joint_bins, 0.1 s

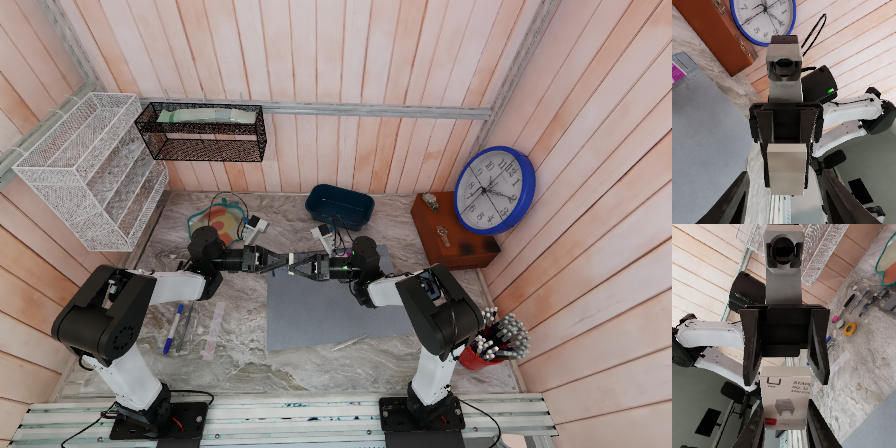R joints 26 104 43 60 -64 60, 299 6 194, 1 100 -1, 48 -1 -88, 29. L joints -17 102 45 57 73 -60, 316 37 203, -1 -100 -1, -48 -1 88, 54. Camera -105 -59 853, 64 -5 -77, -3 -100 4

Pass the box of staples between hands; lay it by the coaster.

128 128 128 128 128 128 61 127 128 129 128 126 128 150
